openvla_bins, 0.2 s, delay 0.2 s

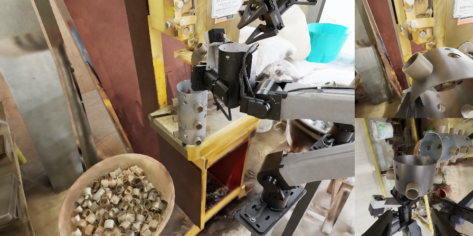R 191 -238 618, -75 64 17, 58 52 63, 55. L 61 -145 617, -32 -52 79, 95 -13 30, 5. Camera 568, -5 -80 -59

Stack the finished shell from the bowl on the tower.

128 128 128 128 128 128 155 128 128 128 128 129 128 0
